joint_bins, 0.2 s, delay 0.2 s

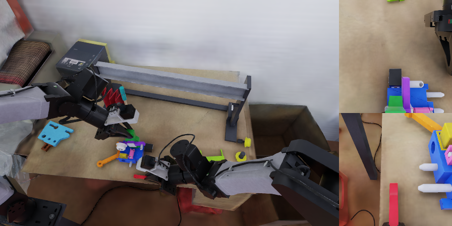R joints 63 117 54 25 -24 -19, 155 63 16, -4 83 -56, 100 5 0, 7. L joints -31 87 54 -27 36 47, 251 139 108, 4 -71 -71, -100 -4 -2, 14. Camera -49 -39 673, 57 10 -81, 17 -99 0

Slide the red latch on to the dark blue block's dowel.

127 129 130 128 128 128 0 128 128 128 128 128 128 0
